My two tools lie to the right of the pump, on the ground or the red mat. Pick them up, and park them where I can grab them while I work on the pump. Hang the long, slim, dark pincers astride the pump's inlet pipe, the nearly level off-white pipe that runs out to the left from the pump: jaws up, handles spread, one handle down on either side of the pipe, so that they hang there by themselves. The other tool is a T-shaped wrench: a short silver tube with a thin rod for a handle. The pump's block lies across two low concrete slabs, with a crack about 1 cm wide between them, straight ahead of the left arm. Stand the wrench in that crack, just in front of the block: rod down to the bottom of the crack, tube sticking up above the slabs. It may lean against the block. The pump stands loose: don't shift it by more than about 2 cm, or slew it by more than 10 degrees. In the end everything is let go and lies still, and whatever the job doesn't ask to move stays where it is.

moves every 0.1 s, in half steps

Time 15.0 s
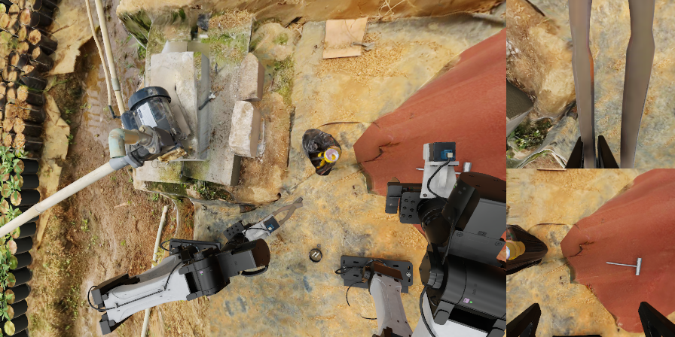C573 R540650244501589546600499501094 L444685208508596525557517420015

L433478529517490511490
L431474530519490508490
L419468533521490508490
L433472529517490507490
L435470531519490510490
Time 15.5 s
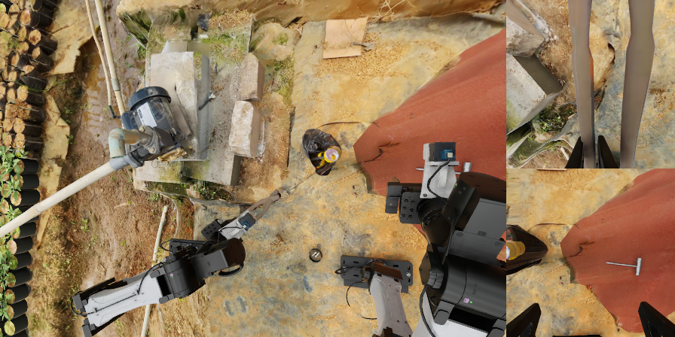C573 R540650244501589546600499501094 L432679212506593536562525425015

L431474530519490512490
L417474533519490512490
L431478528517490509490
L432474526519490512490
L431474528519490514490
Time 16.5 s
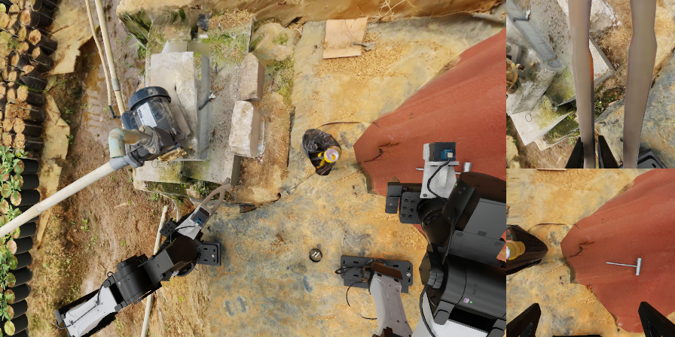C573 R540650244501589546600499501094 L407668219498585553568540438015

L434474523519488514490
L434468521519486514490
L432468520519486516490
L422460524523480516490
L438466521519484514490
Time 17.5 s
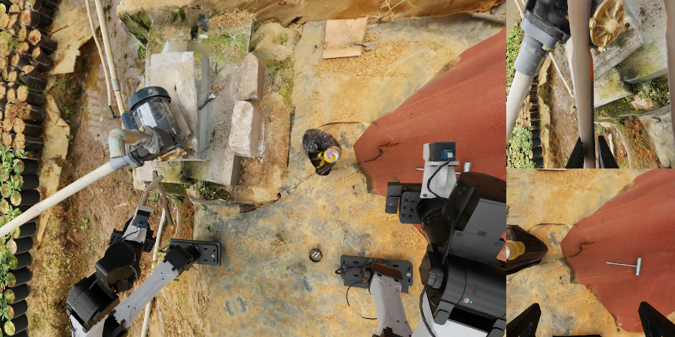C573 R540650244501589546600499501094 L371651221470564571573563474015

L405382512543462520490
L415376513545462520490
L420374516545460520490
L425370514545460520490
L425364512547458520490
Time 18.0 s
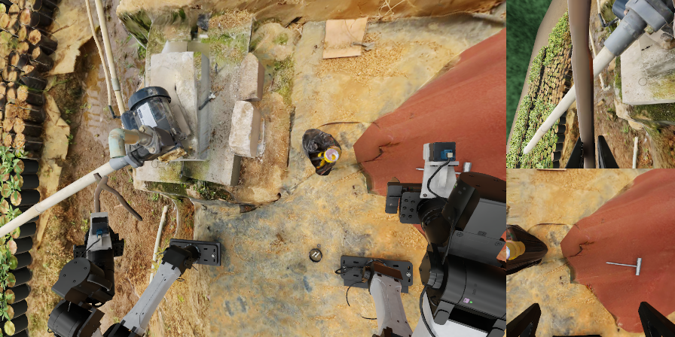C573 R540650244501589546600499501094 L353633219445544571566575505015

L429360512547458520490
L433360515547458520490
L434362521545458520490
L436366525545456518490
L435372531545456520490
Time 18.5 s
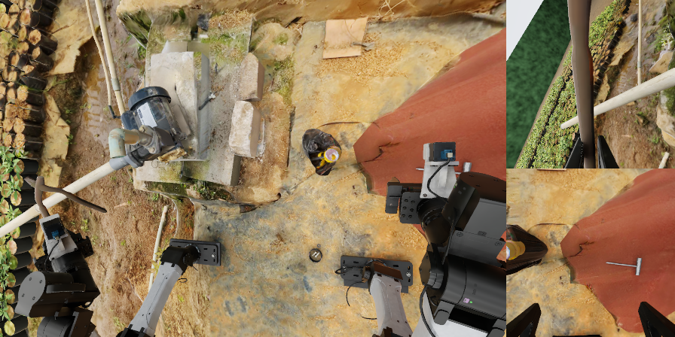C573 R540650244501589546600499501094 L339614217422523559549580534015

L435376533545456520490
L433390535545454520490
L431398536545454520490
L431422538543454518490
L431444538539454517490
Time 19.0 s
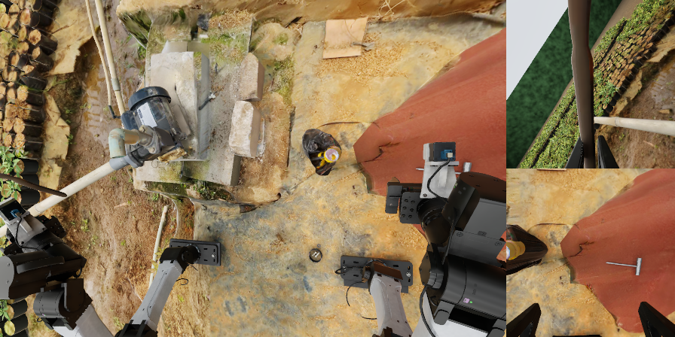C573 R540650244501589546600499501094 L327602222408507538528579554015

L433482539533456515490
L437512537529460512490
L449538532527470510490
L465544515531476509490
L475536508536482507490
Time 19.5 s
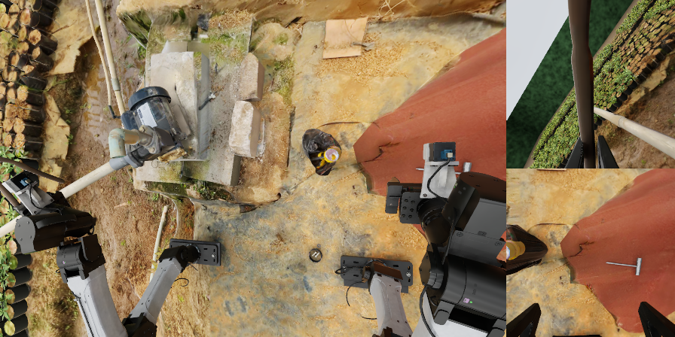C573 R540650244501589546600499501094 L315613228401501515509580559015

L484538503538490507490
L488542499542494505490
L490550497542498505490
L492552495546500504490
L495552494552500504490
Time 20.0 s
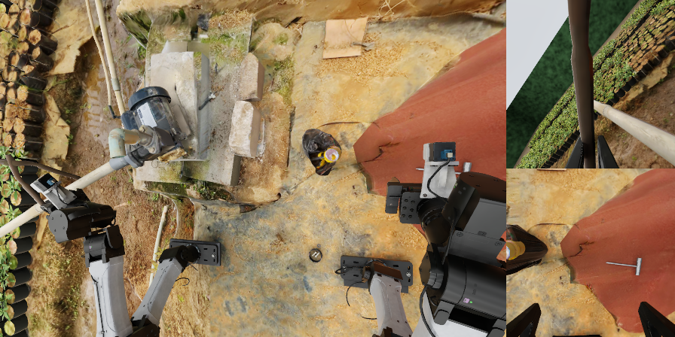C573 R540650244501589546600499501094 L313629227400500509506576564015

L496550496552502504490
L496550498558504505490
L494550496564504503490
L494532498562504503490
L496532500568506504490
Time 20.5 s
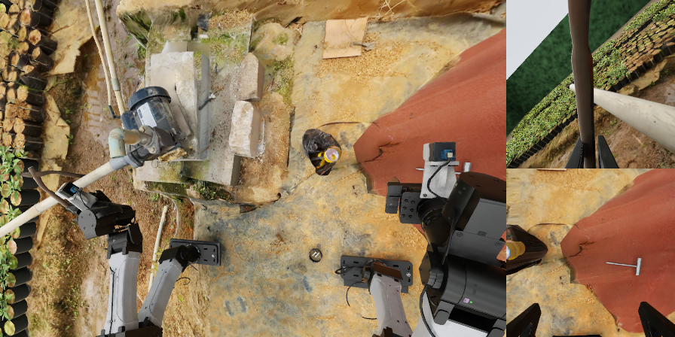C573 R540650244501589546600499501094 L313647223400500507505563577015

L496536502572506504490
L497540508572508502490
L497536514568508502490
L496528522560508501490
L496530526552506500490
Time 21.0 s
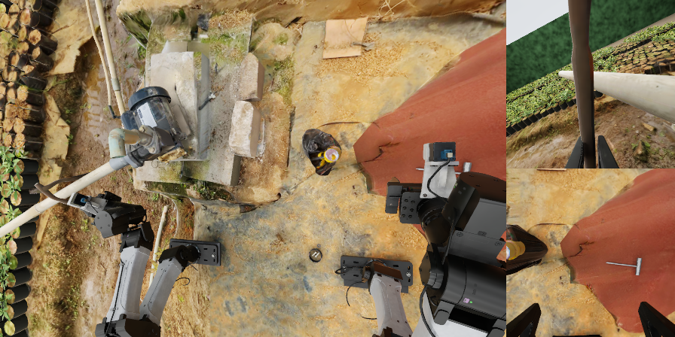C573 R540650244501589546600499501094 L313657223400499507506541591015

L498518522538506501490
L498516520528506500490
L499514518520504500490
L499518518516504497490
L499514518512504499490
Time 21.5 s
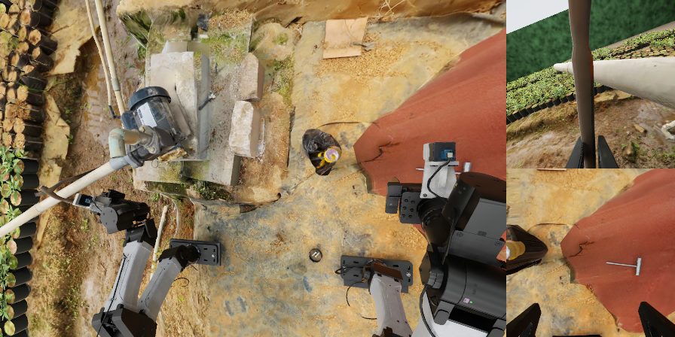C573 R540650244501589546600499501094 L312662224400500507507532595015

L499514516510504499490
L499518516506504499490
L501522518502506498490
L501524518502504496490
L501524518500504496490
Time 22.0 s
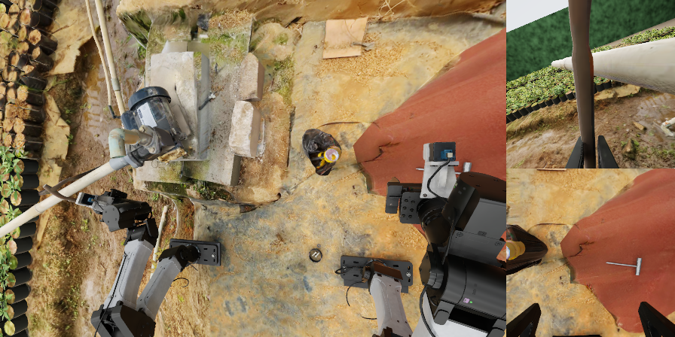C573 R540650244501589546600499501094 L312665224400501507507533594015

L501520518
L501516516
L501512514504504498490
L501510514504504498490
L501510514504504498490
L501510514504504498490
L501510514504504498490
L501510514504504498490
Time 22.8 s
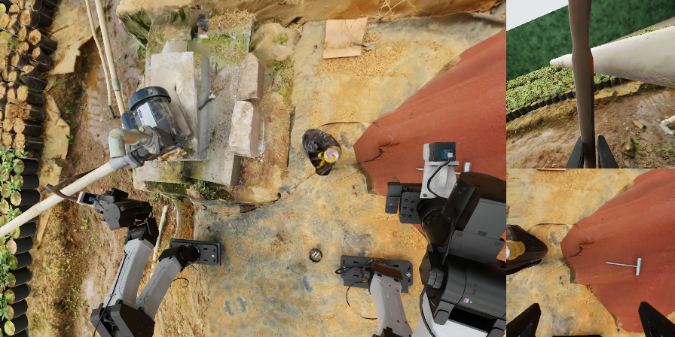C573 R540650244501589546600499501094 L312666225400502507508533594015

L501510514
L501508514
L501508514
L501508512
L501508512
L501508512
L501508512
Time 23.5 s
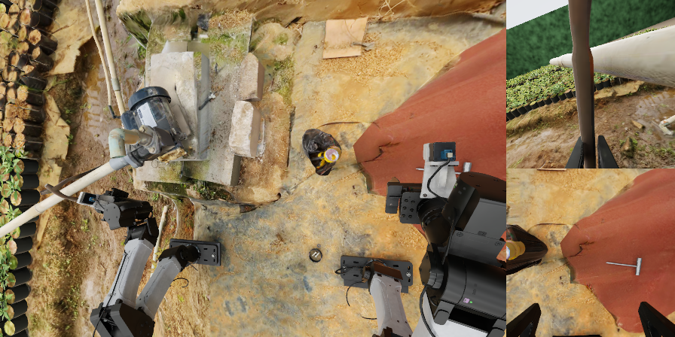C573 R540650244501589546600499501094 L312666225400502507508532594015

L501508512
L501508512
L499506510
L499506508
L501504508496504500490
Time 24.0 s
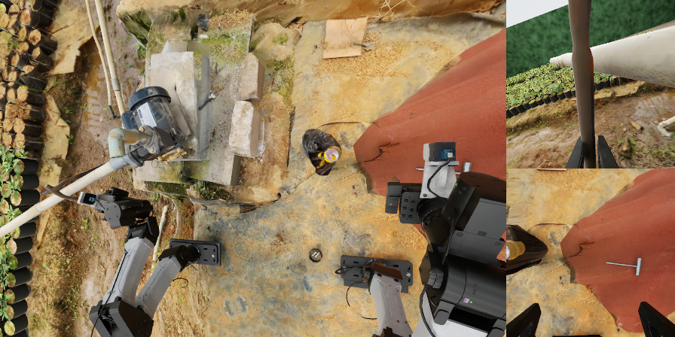C573 R540650244501589546600499501094 L312666225400502507507530595015

L501504508496504500490
L501504508496504500490
L499504508496504500490
L501504508496504500490
L501504508496504500490
L501504508496504500490
L501504508496504500490
L501504506494504500490
L501504506494504500536
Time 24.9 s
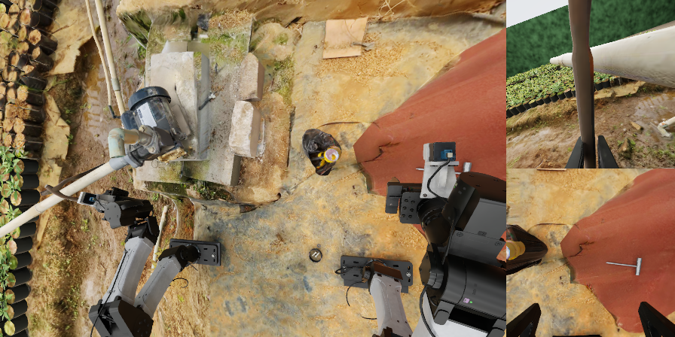C573 R540650244501589546600499501094 L312666225400502507507529595015

L501504506494504500536
L500504506494504500526
L500506504494502500500
L500506502494502500500
L498506502492502499500
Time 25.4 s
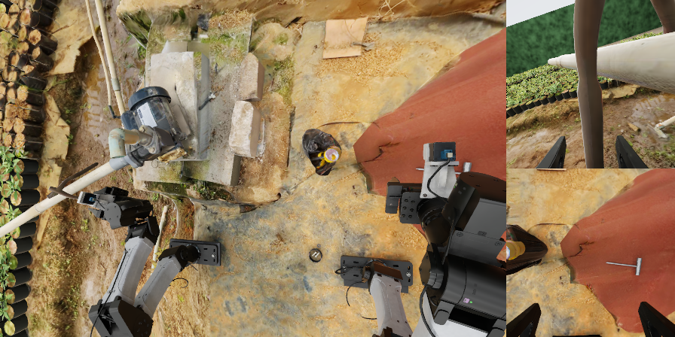C573 R540650244501589546600499501094 L312666226400501508508528596049

L498508500492502499500
L498508500492500499500
L498510498492500499500
L498510498490500499500
L518510496490502497500
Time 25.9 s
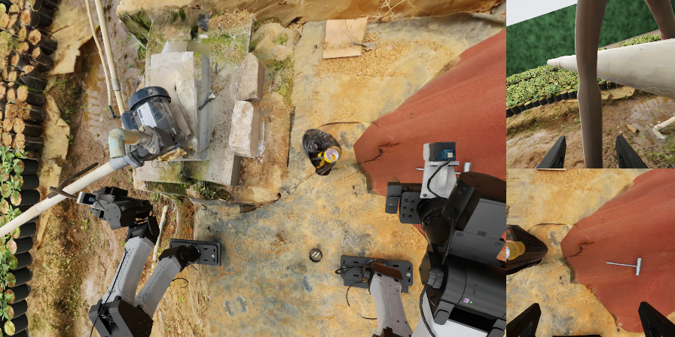C573 R540650244501589546600499501094 L313665227400501510510527596049

L539510493488506497500
L555510488488506499500
L556512479488504499500
L550516476484500499500
L540516475482498499500
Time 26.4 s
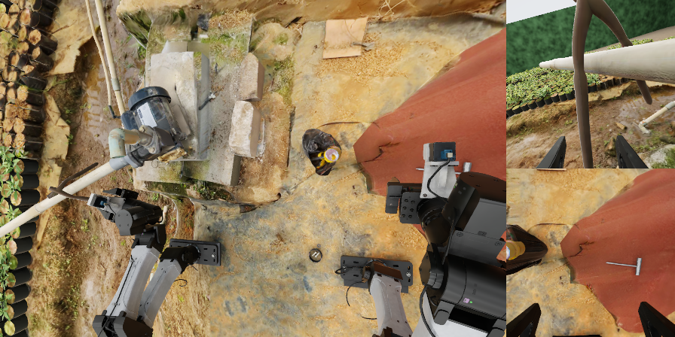C573 R540650244501589546600499501094 L324664228402500520519525595049

L532516477482496499500
L518518479482494501500
L514518481482494501500
L511518483484494501500
L515512483486496501500
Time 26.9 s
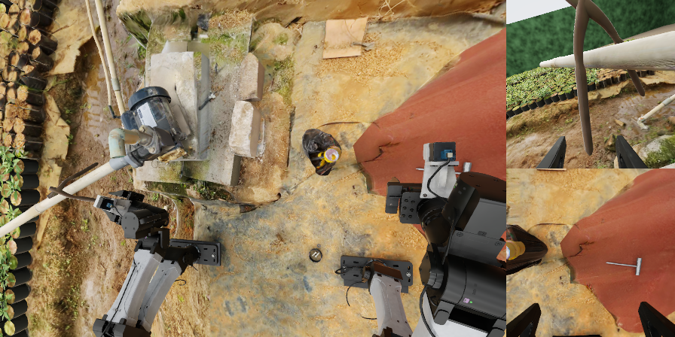C573 R540650244501589546600499501094 L329664227402501521521527594049

L515512483486496501500
L513514483486496501500
L513514483484496501500
L509514485484494501500
L503514486486494501500
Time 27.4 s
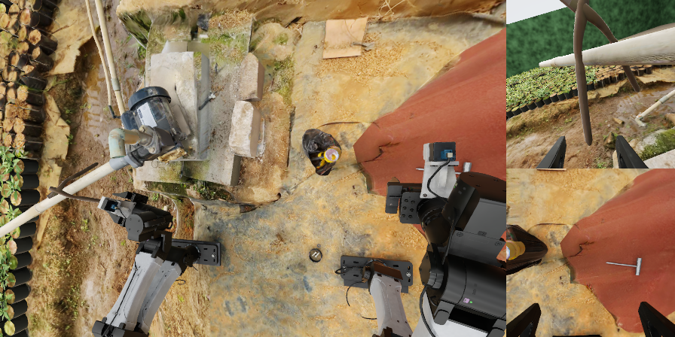C573 R540650244501589546600499501094 L333665226403501523522528593049

L499512488488494501500
L497508490490494501500
L497508490490494501500
L497508492490496501500
L499508492490496501500
L499508492490496501500
L499508492490496501500
L497506492490496501500
L497508492490496501500
L497506492490496501500
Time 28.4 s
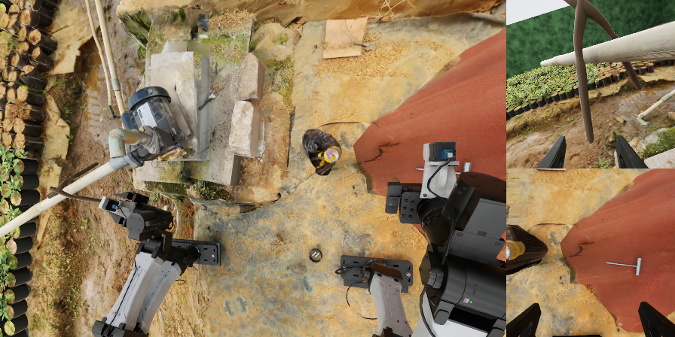C573 R540650244501589546600499501094 L333665225402502522521529593049

L497506492490496501500
L497506492490496501500
L497506492490496501500
R520522504494502503460 L494492477492496503500
R540544507486502505460 L489478461494496503500
